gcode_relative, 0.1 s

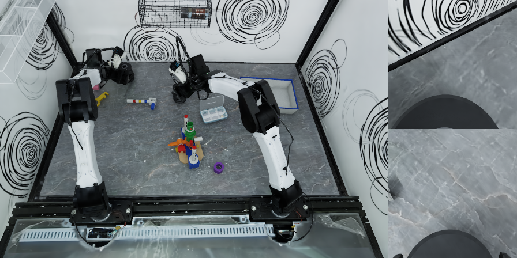R 516 44 70, 45 55 -71, 78 -63 1, 76. L 642 299 52, 68 -48 -56, -58 -82 0, 76. Camera -196 20 860, 53 -4 -85, -3 -100 3

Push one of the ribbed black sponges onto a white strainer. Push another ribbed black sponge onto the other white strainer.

T1 G91 G1 X0.1 Y0.3 Z0.0 A0.0 B-0.1 C-0.4 S70.3
T2 G91 G1 X0.3 Y-0.4 Z-1.1 A0.0 B0.0 C0.0 S71.3
